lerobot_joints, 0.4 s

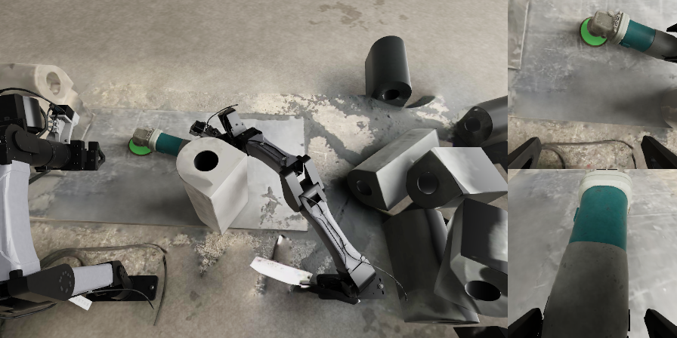R joints 38 154 134 -21 -39 -26, 462 148 75, 8 86 -51, 99 -12 -6, 92. L joints 12 76 99 -85 6 10, 268 384 318, 47 0 -89, 2 -100 1, 92. Camera -107 -39 904, 51 -1 -86, -1 -100 1
{"right_j1.pos": 37.6, "right_j2.pos": 154.1, "right_j3.pos": 133.8, "right_j4.pos": -20.8, "right_j5.pos": -39.4, "right_j6.pos": -26.1, "right_grip.pos": 100, "left_j1.pos": 12.4, "left_j2.pos": 75.5, "left_j3.pos": 98.7, "left_j4.pos": -85.3, "left_j5.pos": 6.4, "left_j6.pos": 9.9, "left_grip.pos": 100}

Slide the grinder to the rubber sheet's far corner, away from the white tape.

{"right_j1.pos": 38.4, "right_j2.pos": 158.2, "right_j3.pos": 137.4, "right_j4.pos": -19.6, "right_j5.pos": -39.9, "right_j6.pos": -24.5, "right_grip.pos": 100, "left_j1.pos": 12.4, "left_j2.pos": 75.5, "left_j3.pos": 98.7, "left_j4.pos": -85.3, "left_j5.pos": 6.4, "left_j6.pos": 9.9, "left_grip.pos": 100}
